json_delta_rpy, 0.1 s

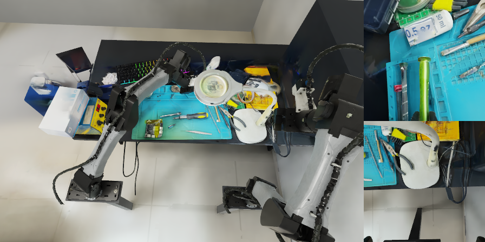R 190 -358 298, 46 -1 -89, -2 -100 0, 93. L 475 -98 60, 11 -68 -72, -96 11 -25, 10. Camera -118 -35 849, 47 1 -88, 4 -100 1

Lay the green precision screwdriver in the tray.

{"left": {"position": {"x": 1.1, "y": -1.2, "z": -6.1}, "rotation": {"roll": 0.3, "pitch": 0.3, "yaw": 0.2}, "grip": 0.06}}
